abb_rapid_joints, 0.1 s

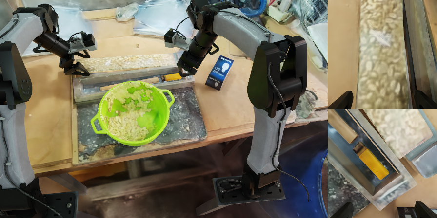R joints 15 118 101 -62 -9 -40, 415 -167 101, 12 20 -97, 83 -56 -1, 79. L joints -3 141 123 -69 36 85, 480 193 55, 0 -58 -81, -100 -3 2, 81. Camera -95 0 736, 47 -9 -88, -10 -99 5
T_ROB_R: MoveAbsJ [15.3,117.8,100.6,-62.4,-8.5,-40.4], vmax, fine, tool0;
T_ROB_R: g_MoveTo 78.9;
T_ROB_L: MoveAbsJ [-2.5,140.9,122.6,-69.0,36.2,84.7], vmax, fine, tool0;
T_ROB_L: g_MoveTo 81.0;

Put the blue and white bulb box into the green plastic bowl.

T_ROB_R: MoveAbsJ [10.6,111.1,94.9,-56.2,-2.8,-12.9], vmax, fine, tool0;
T_ROB_R: g_MoveTo 92.0;
T_ROB_L: MoveAbsJ [-2.5,140.9,122.7,-69.0,36.2,84.7], vmax, fine, tool0;
T_ROB_L: g_MoveTo 81.2;
